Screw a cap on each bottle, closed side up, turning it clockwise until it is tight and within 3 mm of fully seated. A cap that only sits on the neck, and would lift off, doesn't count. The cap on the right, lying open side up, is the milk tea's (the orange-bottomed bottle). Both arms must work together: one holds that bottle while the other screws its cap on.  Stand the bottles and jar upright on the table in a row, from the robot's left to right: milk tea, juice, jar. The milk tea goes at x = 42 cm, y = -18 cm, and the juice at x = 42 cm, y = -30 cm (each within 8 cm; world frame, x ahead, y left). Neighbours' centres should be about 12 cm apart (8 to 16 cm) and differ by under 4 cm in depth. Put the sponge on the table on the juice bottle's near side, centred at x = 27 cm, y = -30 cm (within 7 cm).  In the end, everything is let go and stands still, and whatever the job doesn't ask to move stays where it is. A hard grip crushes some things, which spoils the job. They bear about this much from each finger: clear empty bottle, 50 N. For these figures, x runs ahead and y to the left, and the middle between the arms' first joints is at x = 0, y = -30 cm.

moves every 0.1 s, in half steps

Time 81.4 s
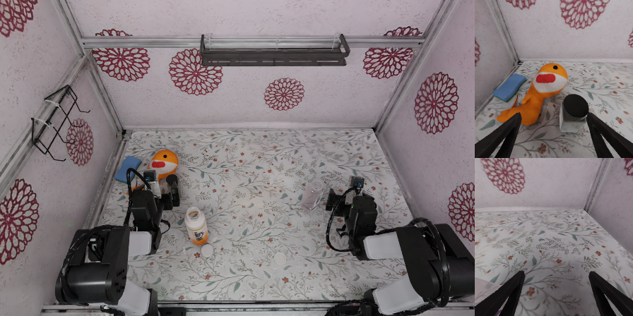C551 R595701374515535592599494486091 L438693379493531595600502507091

R503490491494496498474 L501478492499502497500
R507482479489490494474 L504456482
R511466468484484491486 L507430473494506492500
R513458460480480489500 L513422468490510486500
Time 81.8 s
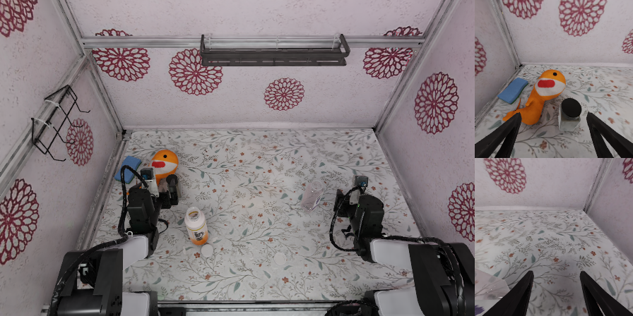C551 R598696371513538592599492489065 L438684376494529596600501506091

R507468454471474486500 L520430465480516478500
R501476454465470486500 L527448458469520473500
R493492464468474489500 L525484464466518476500
R480502458466472489500 L532490460463522471500
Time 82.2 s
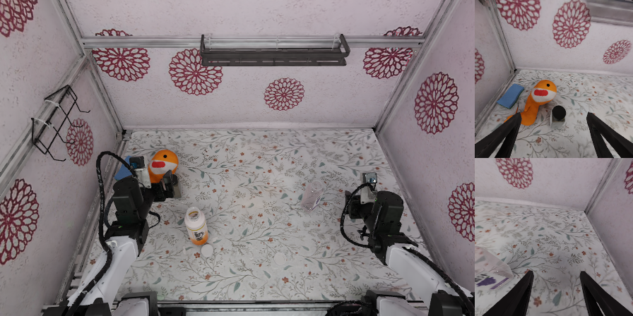C551 R600689366507546588599485500065 L440669373504533594600491499091

R470506452464470488500 L536486455461526466500
R477498463474476489500 L531484464470522471500
R467490466476476490500 L534462461472524470500
R455496464473474487500 L540460454469528466500
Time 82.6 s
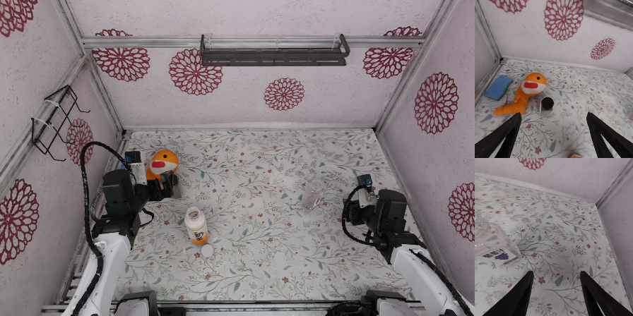C551 R596690360500559581597481513065 L444664368518543588597478492091

R461496470478480491500 L534470463474522470500
R453494470480478489500 L537458458475524468500
R450498466477478486500 L544460451470528465500
R458494473483482488500 L532462460476522471500
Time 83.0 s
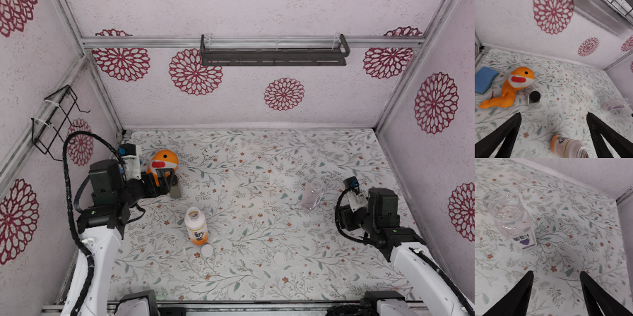C551 R588691355492568573594480529065 L448655364532548582592464485091

R459490472481482487500 L537454458475524466500
R456494468480484485500 L544458451470528463500
R464492475483486488500 L536466461474522470500
R461496472481486487500 L544464458475524466500
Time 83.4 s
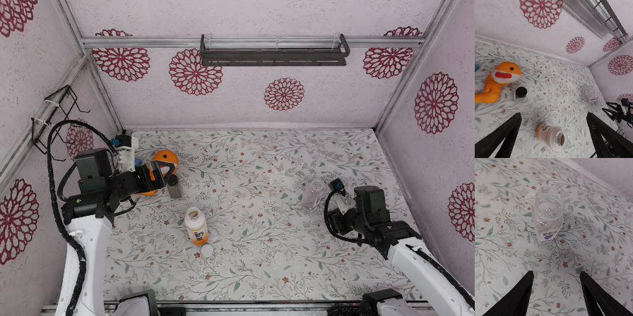C551 R580691351488575565588478541065 L452647360546550573585451480091

R460500468478486484500 L554470451472528463500
R445500463474480483500 L567474451468530458500
R440498459472478482500 L577476452468532456500
R444500458470480482500 L590494450467534453500
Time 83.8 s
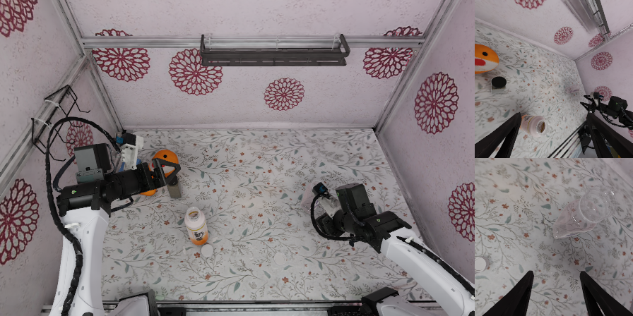C551 R570691345486584553580478556065 L459644355562549561573435478091

R445500456470482482500 L601504451467534453500
R468500468479490487500 L573502463476524465500
R471500467479490487500 L570508466476522465500
R465498465477488486500 L575506470477524463500
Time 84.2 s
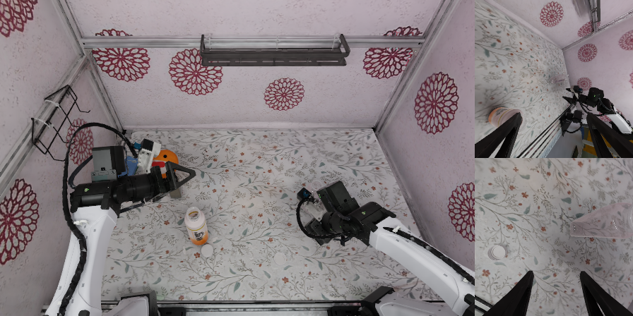C551 R562692340487591541572480567065 L471646350577545546558421480091

R468494475483490488500 L563504477483520469500
R463496471481488487500 L568500474484522467500
R461502464477486486500 L573496476482522465500
R468500470481488487500 L560496478487520470500
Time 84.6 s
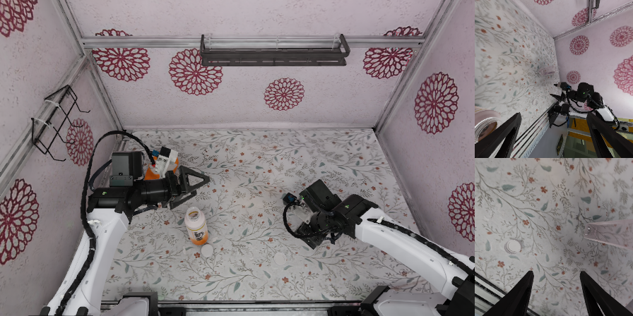C551 R555693336490595530563483575065 L482650346587538533544412484091

R465504467478486489500 L567494476485522468500
R465508461477486488500 L571492477485522463500
R469506466480488489500 L560492478487520470500
R466514461478486491500 L563490477485522468500
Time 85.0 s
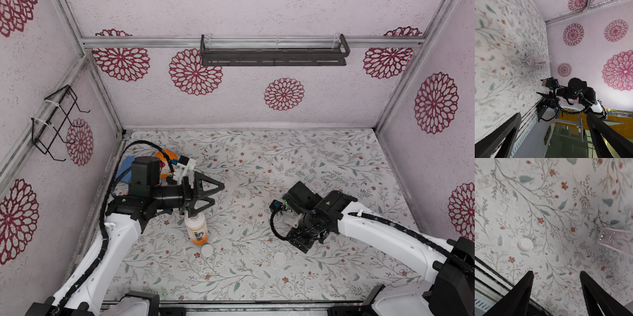C551 R549695332494598521556486582065 L492652343594528521531405490091

R471516461476486490500 L561482480488520466500
R472514465478486491500 L557490481489520469500
R473514466480486491500 L552490482489518471500
R479512468482488492500 L544482489492516474500
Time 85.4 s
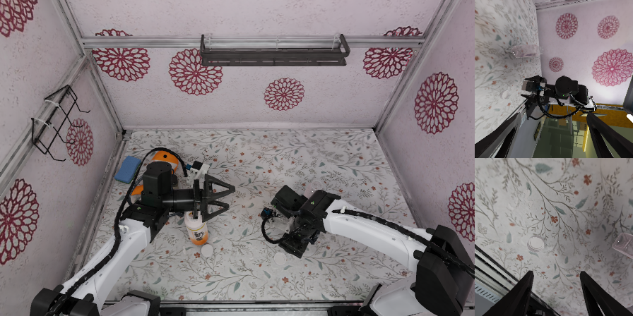C551 R545699328497599511550492586065 L500654341598517512518402496091

R480510470484488492500 L540484488493516477500
R482508473485490493500 L536484487494514479500
R490502480489492496500 L523484489499510485500
R492498480491494497500 L518486489500508487500
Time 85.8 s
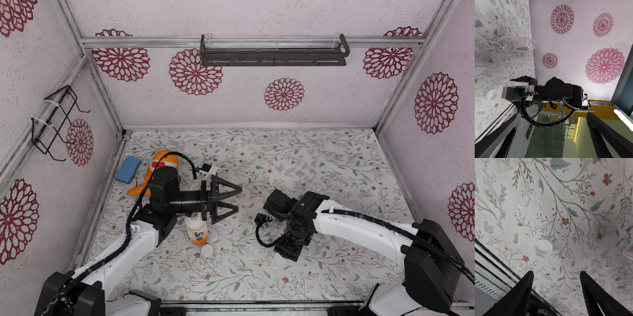C551 R542701326499600507546495589065 L505653340599509507509400500091

R493498483491494497500 L518488491499508489500
R491500482489492494500 L520498490497510491500
R489502482489492494500 L520502490497510491500
R490502480489492494500 L518500489497510491500
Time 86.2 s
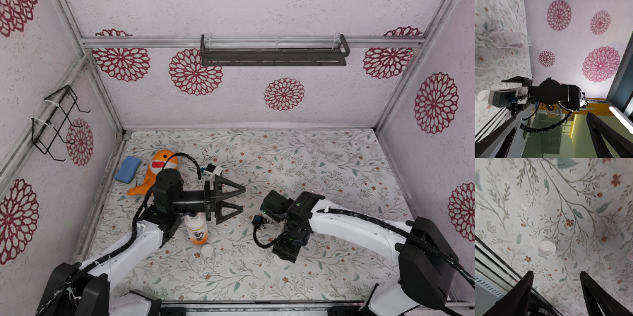C551 R540702325500600504544496590065 L508653339600505504505400501091

R494502481489492494500 L516498489499508491500
R497498484491494497500 L509496491500506494500
R500496487492496497500 L505496491501504496500
R500494487494496498500 L502498494
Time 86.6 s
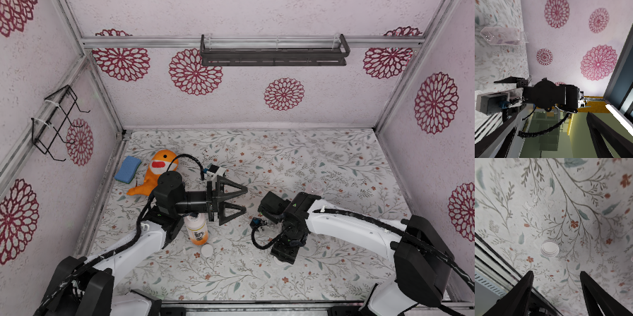C551 R540703324500600502542498591065 L509652338600502502502400502091

R502494488494496498500 L502500494
R501494490495496496500 L502502494
R501494490495496496500 L502502494
R501494490495496496500 L502502494
R501494490495496496500 L502502494
R501494490495498496500 L502502494
R501494490495498496500 L502502494
R501494490495498496500 L502502494
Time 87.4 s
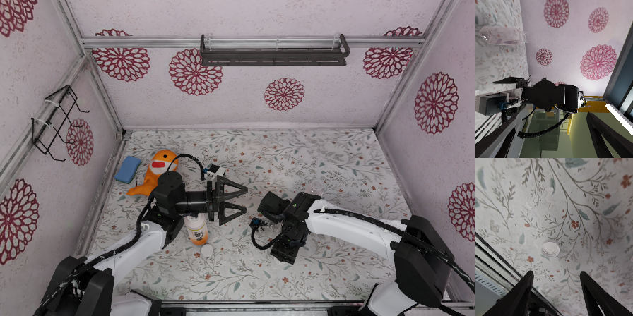C551 R540702324500600502542498591065 L509652338600502502502400502091

R501494490495498496500 L501504496
R501494490495498496500
R503496491
R504498493
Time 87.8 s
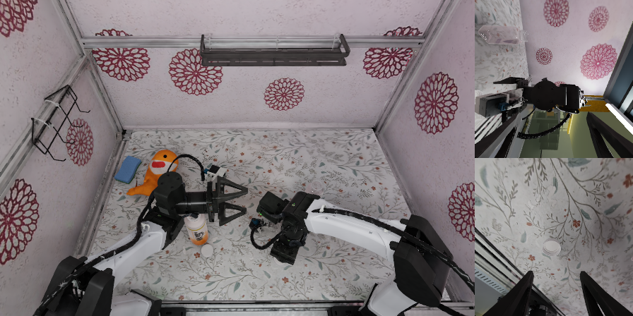C551 R539702323502600501541498591065 L509652338600502502502400501091

R504498495
hold
hold
hold
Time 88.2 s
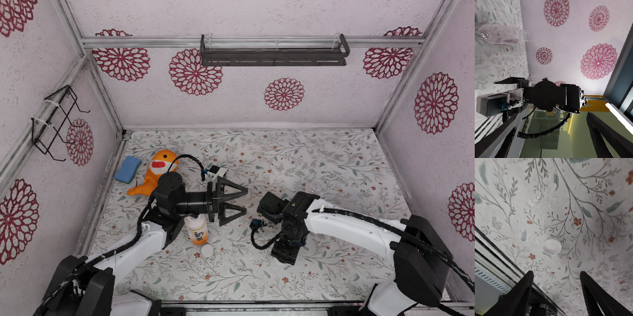C551 R540702323502600500541499591065 L509653338600502501502400502091

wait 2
R494520498499498502500
R491540497499496502500
R489556496500494500500
R492562493
R493554496
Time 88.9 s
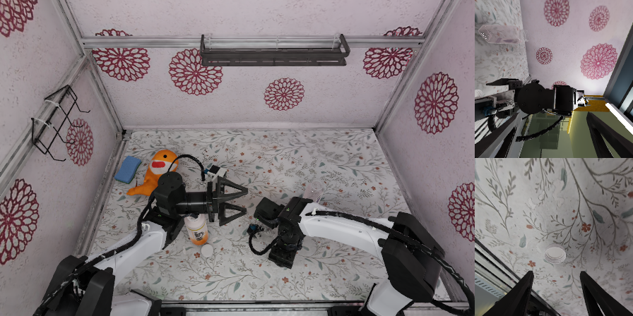C551 R538708322503600499539500592065 L509653338600502501502400502091

R494538500
R495532503503498503500
R497530501
R501532498
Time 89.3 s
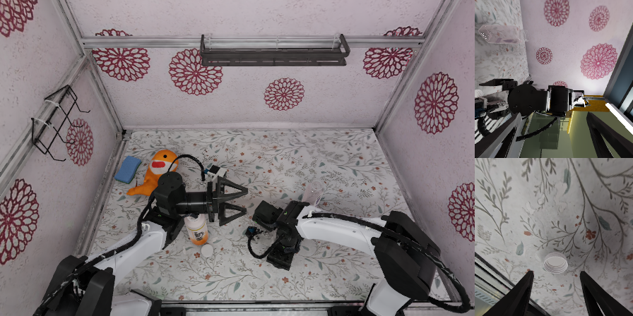C551 R537712322502600500538499592065 L509653338600502501502400502091

R501532496
R501532496
R501530496
R503526497
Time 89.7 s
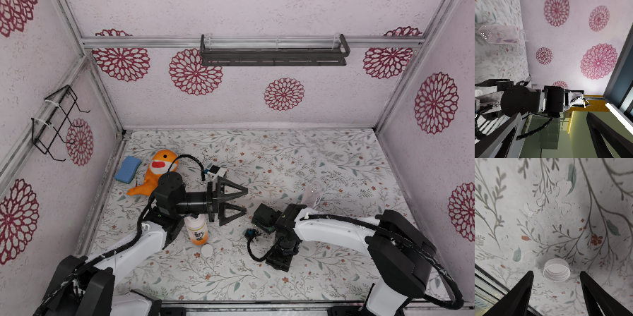C551 R537715322502600500538499593065 L509653338600502501502400502091

R505520497
R505516497
R506514496
R508514496
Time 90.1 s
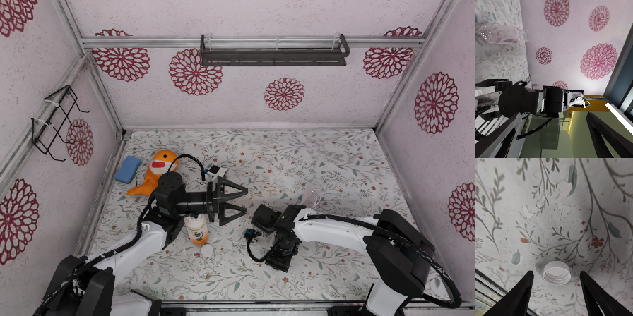C551 R536715322501600500538499593065 L509653338600502501502400502091

R508512494
R508512494
R508512494
R508514494
R508512494
R508510496
R505508497
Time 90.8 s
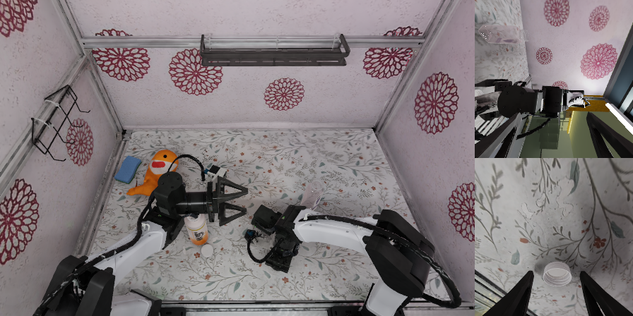C551 R537716322501600500538499593065 L509653338600502501502400502091

R505508497
R505508497
R505508497
R505508497
R505508497
R504504499
hold
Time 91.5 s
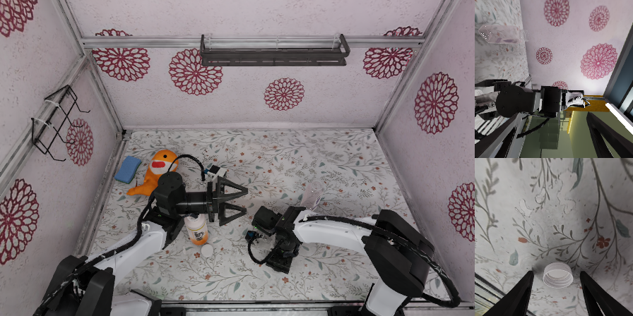C551 R537717322502600500538499593065 L509653338600502501502400502091

hold
hold
R502500501500500500461 L500500500500500500474
R502500501500498500461 L500498500500500500474
R502500501500500500479 L500500500500500500486
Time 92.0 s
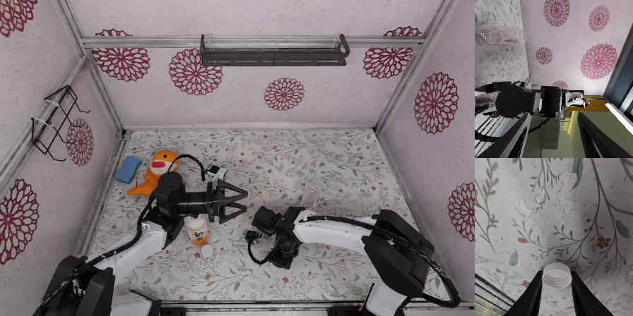C551 R537717322502600500538499593038 L509653338600502501502400502066

R502500501500500500489
R500500500500500500489
R502500501500500500489
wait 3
R502498501
R502488501
R502478501501498503490
R503460499501498509490
R504442499503496516490
R504420499506494527490
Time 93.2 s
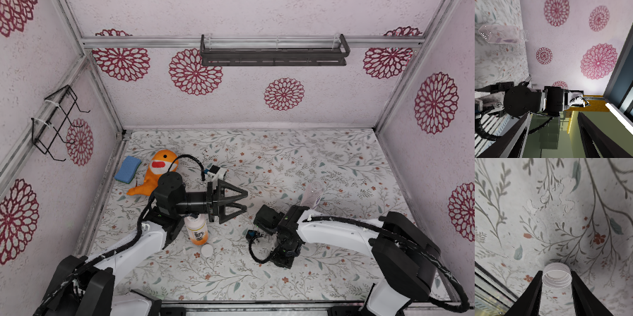C551 R537713322498600501536500593038 L509653338600502501502400502066

R508412501507494536490
R514414496507490542490
R513420494506488546490
R509422492507486549490
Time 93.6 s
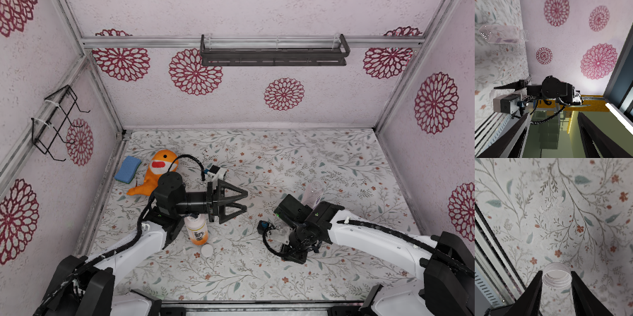C551 R541701322478597505535503594038 L509653338600502501502400502066

R504422493506484551490
R498420493509482554490
R495420496511482556490
R488420498511480556490
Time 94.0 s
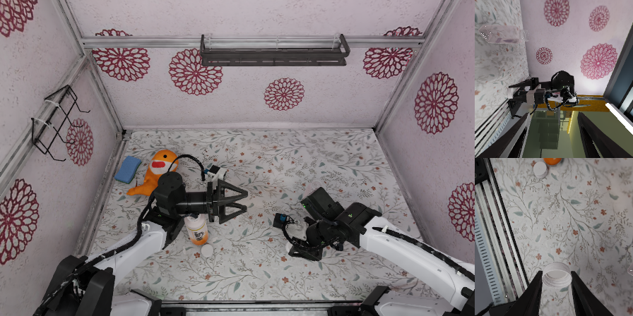C551 R544691322455589507530507595038 L509653338600502501502400502066

R480418502513480557490
R468420506514480559490
R461420508514480559490
R453418514515480562490
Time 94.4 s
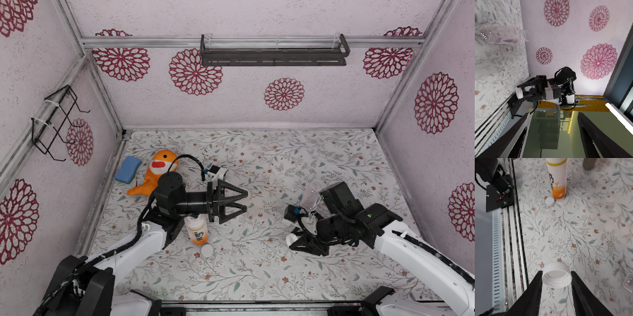C551 R542683323434575507523511597038 L509653338600502501502400502066

R447416520517480563490
R446414524519480563490
R445410526519482563490
R444410528519482563490
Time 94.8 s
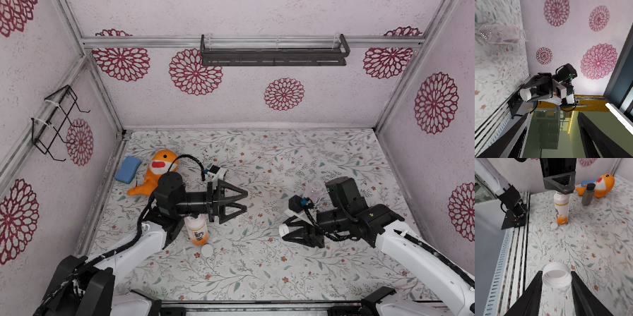C551 R535675327417555506514510599038 L509653338600502501502400502066

R446410530516484565490
R448410529517484563490
R454410529516486560490
R465416522517488550490
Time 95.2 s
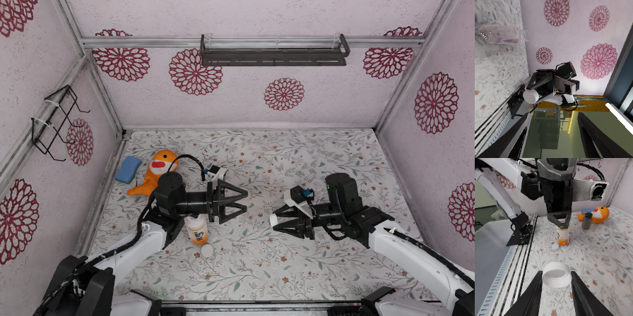C551 R528668331405532503507510599038 L509653338600502501502400502066

R472420520517490544490
R478426516517492537490
R480434515514492534490
R484442509513494530490
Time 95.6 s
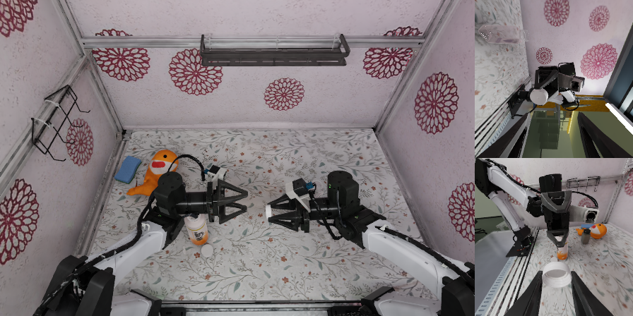C551 R524663334401517502503507600038 L509653338600502501502400502066

R488452504511494523490
R491454503513496519490
R491456503511496518490
R491460503511496518490
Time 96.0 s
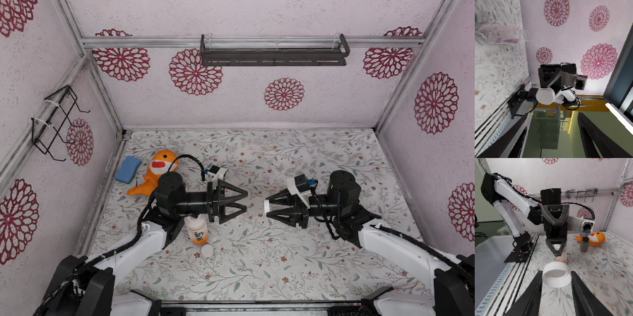C551 R523659336400509501502505600038 L509653338600502501502400502066

R489462503508496520490
R491464501509496518490
R494468498508496513490
R497470495509496509490
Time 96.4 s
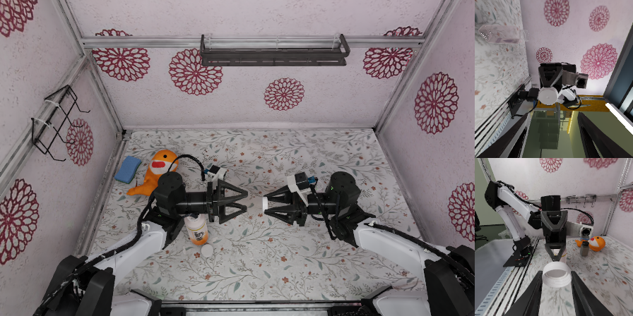C551 R522657337400504501501504600038 L509653338600502501502400502066

R497474495508498507490
R499478496506498506490
R499480496506498506490
R499482496507498504490
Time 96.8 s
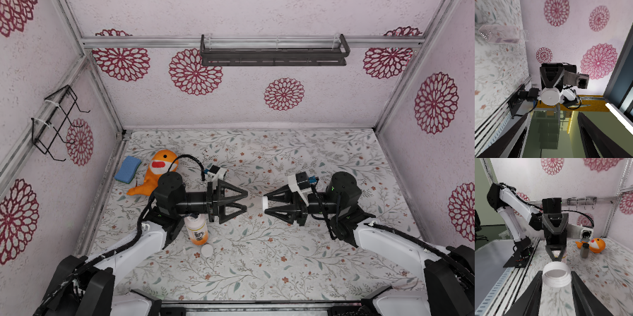C551 R522657337400503500500503600038 L509653338600502501502400502066

R499484497505498504490
R499486497505500504490
R499486497505500504490
R499486497505500504490
R499486497505500504490
R499486497505500504490
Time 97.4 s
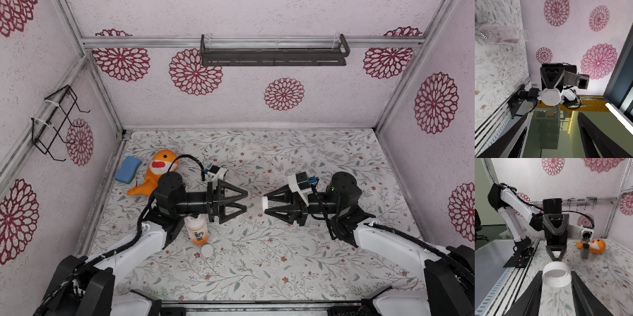C551 R522656336400503500500503600038 L509653338600502501502400502066

R501486498
R500488500
R500490500
R500492500
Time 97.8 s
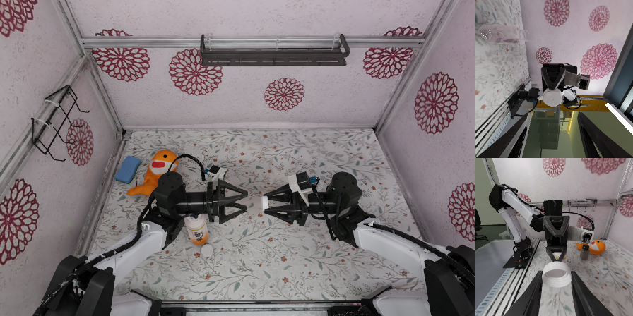C551 R521655336400502499499502600038 L509653338600502501502400502066

R500492500
R500494500
R500494500
R500494500
R500494500
R500494500
R500494500
R500494500
R502494501
R501494498 L515500499
R501494498 L531502496
R500494500 L541502497
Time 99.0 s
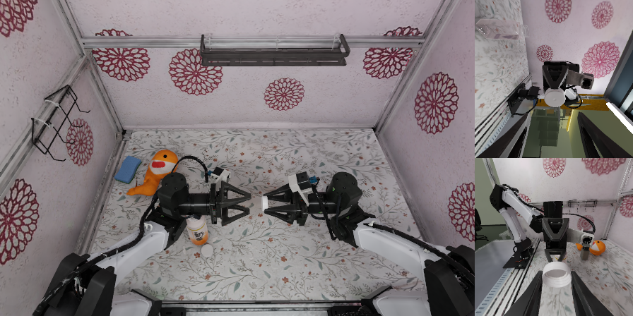C551 R521655336400502499499502600038 L512654336600503498503400503066

R501494498 L539498503
R501494498 L532490511503494497500
R501494498 L523484514506494496500
R501494498 L519480513506494496500
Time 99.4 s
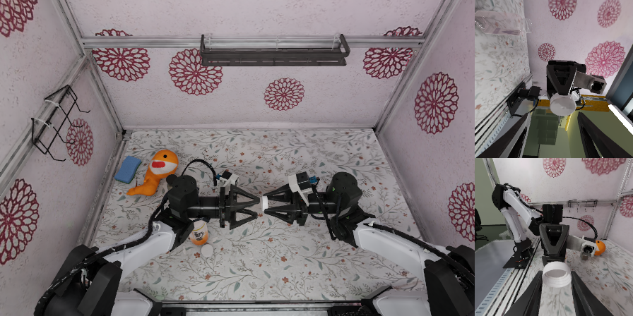C551 R521655336400502499499502600038 L517657335600504498504400505066

R503494499 L519476513508494496500
R502496501 L522476509508494496500
L522478511508496496500
L522482511506496496500
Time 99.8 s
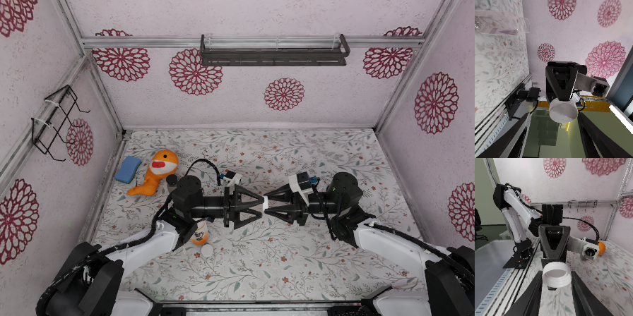C551 R521655336400501499499501600038 L520656335600504498504400505066

L515482511506496496500
L511478510506496496500
L505478510506496496500
L505478510506496496500
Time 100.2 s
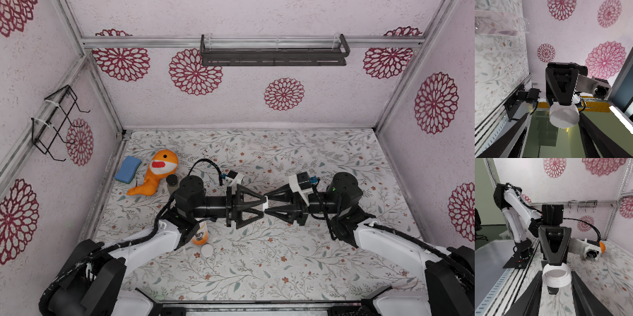C551 R521655336400501499499501600038 L521656335600503499503400504066

L503480509506496496500
L503480509506496496500
L503480509506496496500
L504480508506496496500
L504482508505496497500
L504482508505498497500
L504482508505498497500
L504482508505498497500
L504482508505498497500
L504484508505498497500
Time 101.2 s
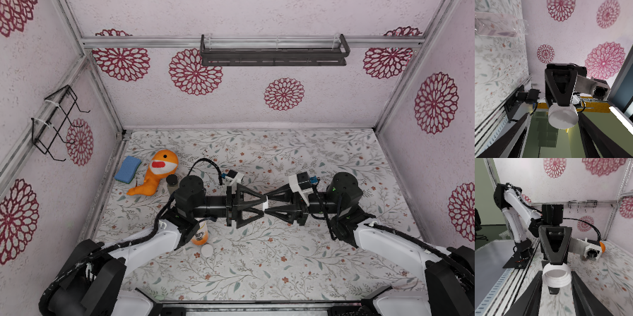C551 R521655336400501499499501600038 L521656336600503499503400504066

L504484508505498497500
L503486505
L503490505
L503490505
L503490505
L503490505
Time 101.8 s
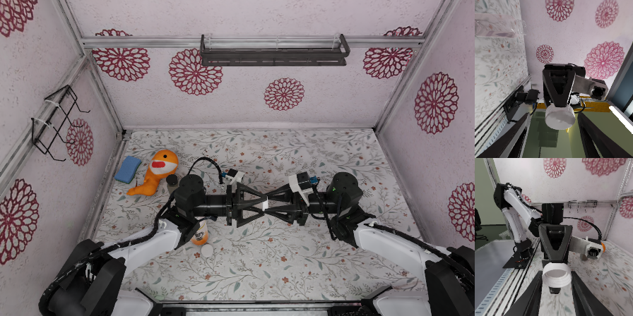C551 R521655336400501499499501600038 L521655336600503499503400503066

L503490505
L501494504
L501498503
hold
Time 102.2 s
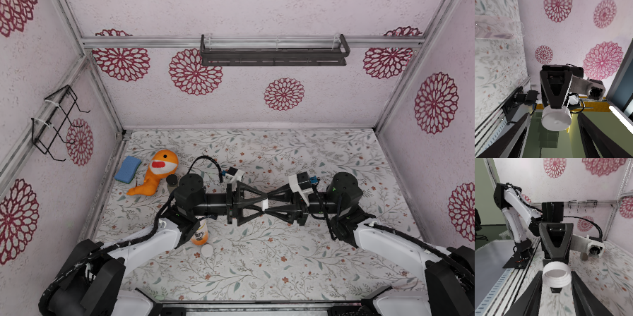C551 R521655336400501499499501600038 L522654336600502500502400502066

hold
L500500500500498500462
L500500500500500500462
L500500500500500500480
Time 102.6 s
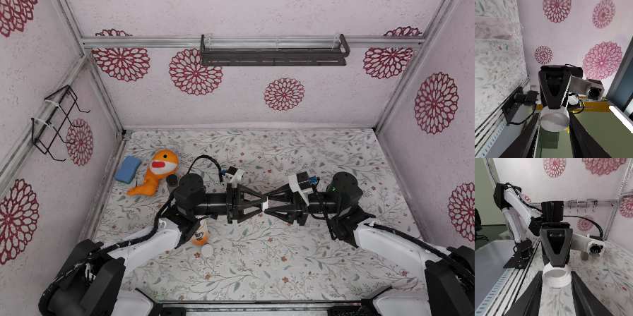C551 R521655336400501499499502600038 L522653337600502500502400502038

L501504498500500500490
L501504498500500500490
L500504500500500500490
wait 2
L501504498
L501504498
L501504498
L500504500
L501504498
L501504498
L501504498
L501504498
L501504498
L500504500
L500504500
L500504500
L500504500
L500504500
L501504498
L501504498
L498504499
L499504497
L499504497
L501504498
L498504499
L499506497
L499506497
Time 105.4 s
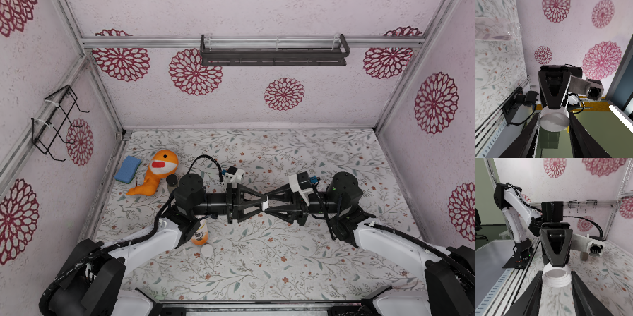C551 R521655336400501499499501600038 L522653337600501500501400501038

R500500500500500500540 L499506497
R500500500500500500540 L498506499
R498502499498500499539 L498504499
R500504500496500499514
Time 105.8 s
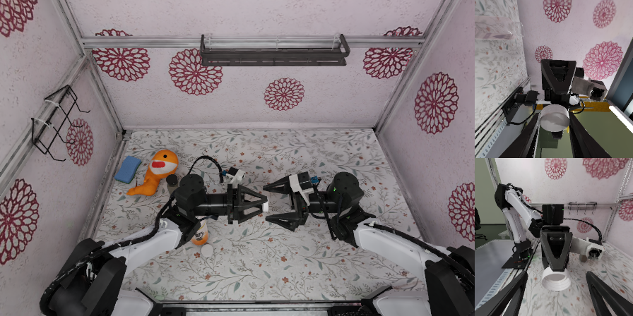C551 R521654336400500499499499600086 L522654337600502500502400502038

R500506500496500499508
R500506500
R500508500495500496500
R500510500493500496500
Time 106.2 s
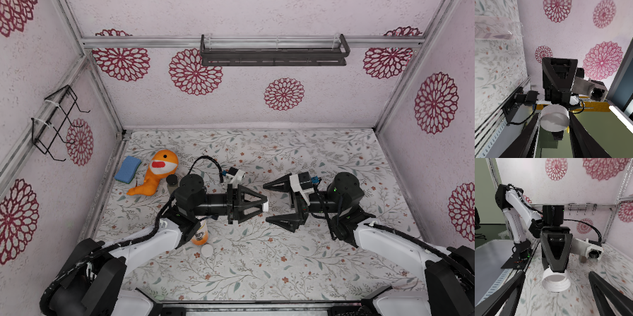C551 R521653336400500499499498600090 L522654336600502500502400502038

R503510499493500496500 L490500499
R507512498493500496500 L484500499
R513514498493500496500 L469498498497496503490
R518516497493500496500 L458492501496494507490
R520524496493502496500 L446490499492490512490
